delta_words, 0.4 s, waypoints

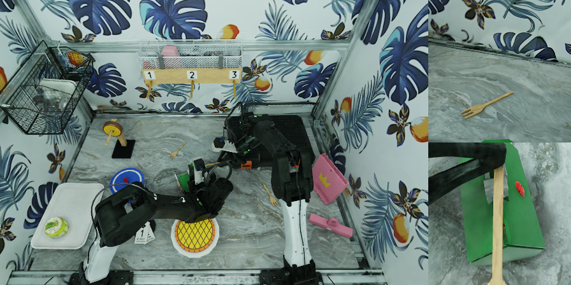R 27 787 531, -72 67 -19, -23 3 97, 20. L -75 765 495, -38 10 92, 92 1 38, 31. Camera 898, 0 78 63, 100 0 0

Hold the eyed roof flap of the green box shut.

R right 18 up 6 away 3 tipaway 0 close 11 L right 25 down 3 away 3 tipnear 3 cw 7 tipright 1 close 6
